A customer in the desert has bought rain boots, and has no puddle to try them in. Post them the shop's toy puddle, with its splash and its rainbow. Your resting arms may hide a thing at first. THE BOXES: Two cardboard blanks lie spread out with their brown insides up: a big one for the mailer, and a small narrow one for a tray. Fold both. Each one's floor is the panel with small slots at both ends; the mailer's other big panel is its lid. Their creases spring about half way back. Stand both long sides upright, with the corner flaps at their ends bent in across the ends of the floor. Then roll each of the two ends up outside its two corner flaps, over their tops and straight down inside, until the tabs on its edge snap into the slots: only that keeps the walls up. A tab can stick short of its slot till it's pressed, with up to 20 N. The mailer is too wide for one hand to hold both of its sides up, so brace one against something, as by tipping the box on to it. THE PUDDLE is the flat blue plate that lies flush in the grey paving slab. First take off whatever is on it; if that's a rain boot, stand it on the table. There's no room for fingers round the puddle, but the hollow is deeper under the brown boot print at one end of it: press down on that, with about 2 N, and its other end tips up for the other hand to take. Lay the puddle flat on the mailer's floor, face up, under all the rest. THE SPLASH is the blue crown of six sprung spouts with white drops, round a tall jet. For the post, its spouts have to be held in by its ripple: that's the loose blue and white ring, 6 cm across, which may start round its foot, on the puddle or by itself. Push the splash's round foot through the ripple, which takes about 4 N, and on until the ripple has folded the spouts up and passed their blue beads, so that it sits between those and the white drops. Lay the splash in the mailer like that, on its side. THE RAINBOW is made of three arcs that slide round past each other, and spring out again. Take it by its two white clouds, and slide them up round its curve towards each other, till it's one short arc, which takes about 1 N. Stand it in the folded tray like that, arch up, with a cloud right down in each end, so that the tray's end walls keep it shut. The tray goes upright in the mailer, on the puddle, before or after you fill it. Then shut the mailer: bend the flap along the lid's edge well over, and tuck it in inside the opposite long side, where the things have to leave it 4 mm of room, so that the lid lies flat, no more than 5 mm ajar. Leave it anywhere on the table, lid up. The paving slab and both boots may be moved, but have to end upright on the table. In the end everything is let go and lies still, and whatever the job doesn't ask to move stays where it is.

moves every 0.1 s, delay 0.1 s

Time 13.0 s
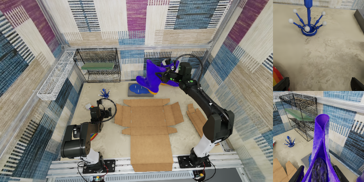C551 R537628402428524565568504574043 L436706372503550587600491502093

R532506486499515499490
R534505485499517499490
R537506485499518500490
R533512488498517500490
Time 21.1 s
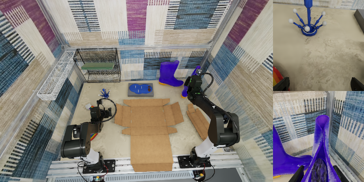C551 R609649410542524587589507455043 L436706372503550587600491502093

R509515493496508497490
R506519495496506498490
R502522497495504498490
R499525499495502499490
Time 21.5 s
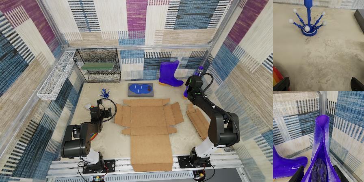C551 R611648409549523584586505449043 L436706372503550587600491502093

R498528500495501499490
R498531501495500499490
R499534501495500499490
R499535501494500499490
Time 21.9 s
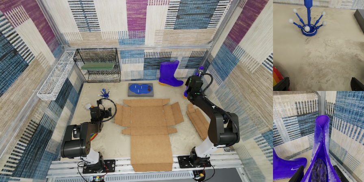C551 R611648409550521584585506448043 L436706372503550587600491502093

R499534500494500499490
R499531500494500499490
R499528500494500499490
R499527500494500499490
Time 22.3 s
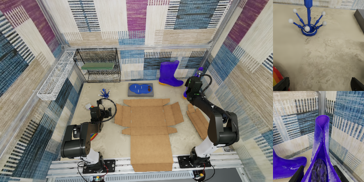C551 R611650409550522584585505448043 L436706372503550587600491502093

R499527500494500499490
R499527500494500499490
R499527500494500499490
R499527500494500499490
R499527500494500499490
R498525500494500500490
R498519499495500500490
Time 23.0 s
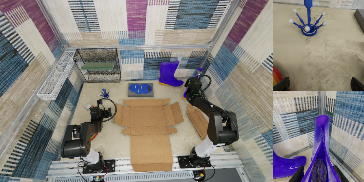C551 R611653409550523584585505448043 L436706372503550587600491502093

R499509499
R500508498
R500507498
R500507498
R500507498
R500507499
R500507498
R500507498
R500507499
R500507499
R500507499
R500513499496500501490
R500519499494500502490
R500518499494500502490
R500518499494500502490
R500518499494500502490
R500518499494500502490
R499518499494500502540
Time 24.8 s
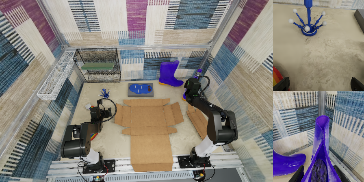C551 R611655409550523583585504448043 L436706372503550587600491502093

R499517499494500502540
R499518499494499501540
R499523498491499500511
R499525498489499500507
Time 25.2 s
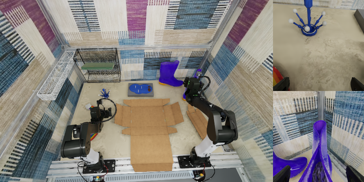C551 R611652409551519584585508447089 L436706372503550587600491502093

R499528497488499500500
R499529497487499500500
R498529497487498500500
R498529497487498500500
R498529497487498500500
R498529497487498500500
R491525484487498500500
R485521472487498500500
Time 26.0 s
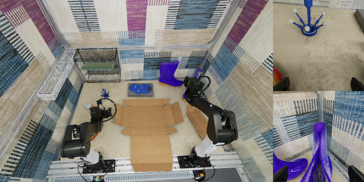C551 R611653409551520584585508447091 L436706372503550587600491502093

R485519471488499500500
R483513465490500500500
R484514463491501500500
R488521468490501499500
